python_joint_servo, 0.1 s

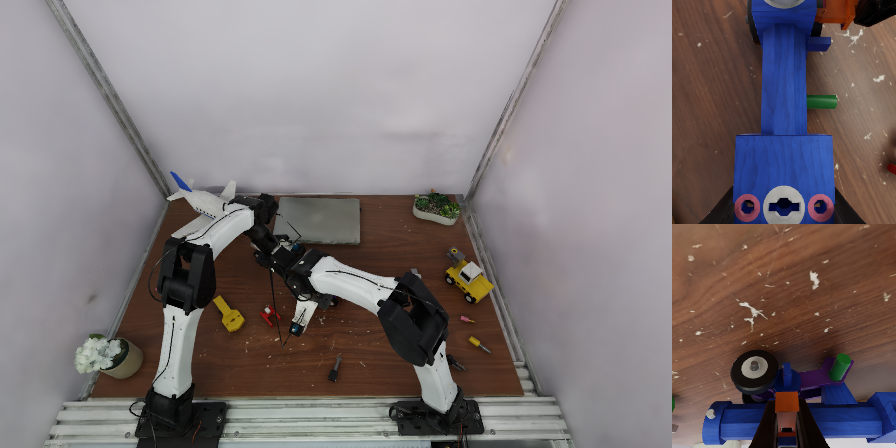R joints 52 115 90 -58 15 -104, 284 -10 81, 29 -7 -96, 40 91 5, 14. L joints -19 134 113 -74 31 98, 387 82 68, -20 -47 -86, -91 42 -1, 52. Camera -120 -53 896, 63 -1 -78, -1 -100 1
right.servo_j([0.903, 1.999, 1.570, -1.019, 0.260, -1.820])
right.gripper.move(0.014)
left.servo_j([-0.331, 2.331, 1.981, -1.291, 0.534, 1.704])
left.gripper.move(0.052)

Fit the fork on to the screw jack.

right.servo_j([0.863, 2.007, 1.573, -0.997, 0.284, -1.847])
right.gripper.move(0.011)
left.servo_j([-0.333, 2.330, 1.983, -1.303, 0.527, 1.705])
left.gripper.move(0.038)
